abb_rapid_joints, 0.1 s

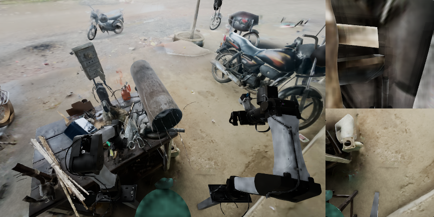R joints -12 77 97 -85 -7 -12, 273 -347 302, 44 3 -90, 3 -100 -2, 95. L joints 5 93 48 -45 0 4, 247 331 13, -1 0 -100, 1 -100 0, 12. Camera -124 41 850, 66 1 -75, 0 -100 -2
T_ROB_R: MoveAbsJ [-11.8,76.7,96.7,-84.6,-6.6,-12.1], vmax, fine, tool0;
T_ROB_R: g_MoveTo 94.6;
T_ROB_L: MoveAbsJ [5.0,93.1,48.0,-45.5,0.0,4.2], vmax, fine, tool0;
T_ROB_L: g_MoveTo 12.0;

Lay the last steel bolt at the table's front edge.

T_ROB_L: MoveAbsJ [4.9,93.6,48.1,-44.9,0.3,4.1], vmax, fine, tool0;
T_ROB_L: g_MoveTo 2.4;
